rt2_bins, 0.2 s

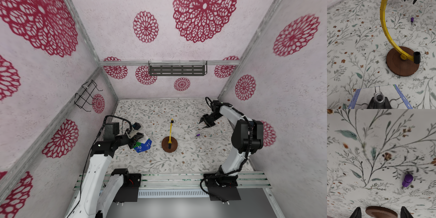R 360 -256 87, 1 39 -92, -87 -45 -19, 44. L 213 195 216, 47 -68 -57, -82 -58 1, 10. Camera -56 59 799, 64 0 -77, 0 -100 0

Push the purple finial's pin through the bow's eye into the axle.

0 123 125 128 124 139 124 136 128 128 128 128 128 128 255
